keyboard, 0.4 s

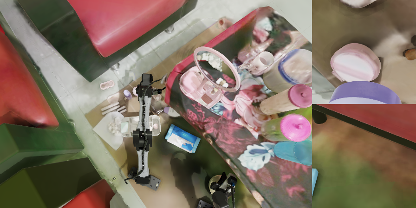R 353 996 -148, 35 53 77, 91 -1 -41, 0. L -96 1128 333, -25 94 25, 7 27 -96, 58. Camera 1222, 0 97 22, 100 0 0

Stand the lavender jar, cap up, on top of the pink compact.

L> a20 f8 w12 k1 e9 j1 x41
